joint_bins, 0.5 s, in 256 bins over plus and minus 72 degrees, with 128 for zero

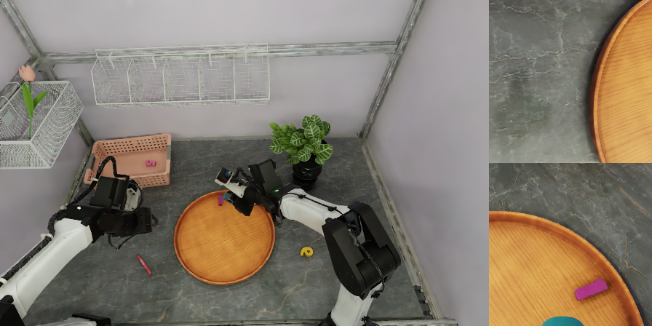R joints 29 100 63 -5 -24 -29, 375 -19 127, 39 69 -61, 90 -41 11, 23. L joints -11 72 51 -41 9 -17, 290 219 128, 41 -24 -88, 1 -96 27, 52. Camera -121 -68 876, 64 0 -76, -2 -100 -2

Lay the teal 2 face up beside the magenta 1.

138 168 201 57 167 204 52 135 126 125 130 129 139 141
